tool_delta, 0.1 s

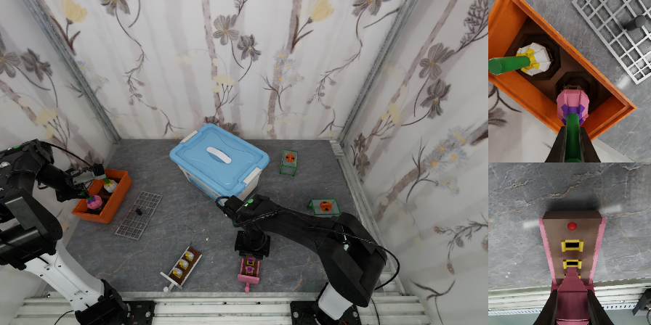R 27 735 205, -4 97 -24, 99 0 -17, 27. L -560 666 398, 9 99 15, 54 8 -84, 14. Camera 803, 0 77 63, 100 -1 0

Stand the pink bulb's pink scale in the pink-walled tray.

R500500500500500500496 L501505510495501500486
